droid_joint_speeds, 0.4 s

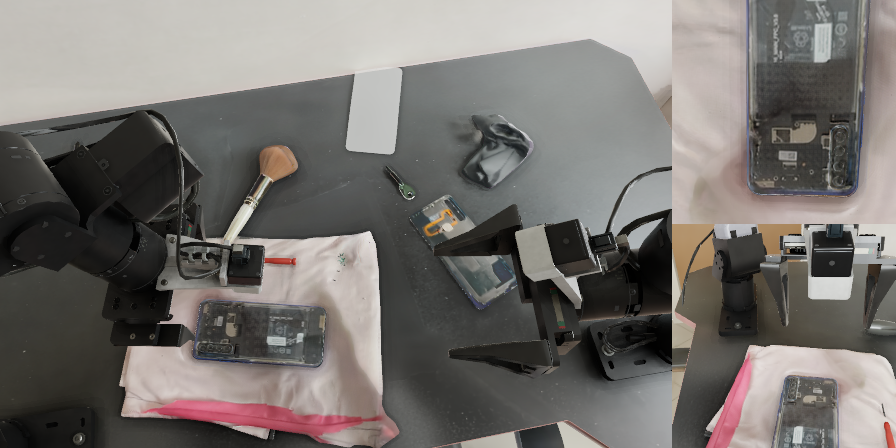R joints 79 40 17 16 -5 -1, 41 -95 208, 11 98 -15, 99 -11 -1, 91. L joints -60 78 61 -60 10 41, 115 155 126, -3 -26 -96, -98 21 -2, 91. Camera -80 32 667, 42 -7 -91, -16 -99 0

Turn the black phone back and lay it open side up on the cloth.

[0.00, 0.00, 0.00, 0.00, 0.00, 0.00, 0.00, -0.01, 0.00, 0.01, -0.01, 0.00, 0.00, 0.00]
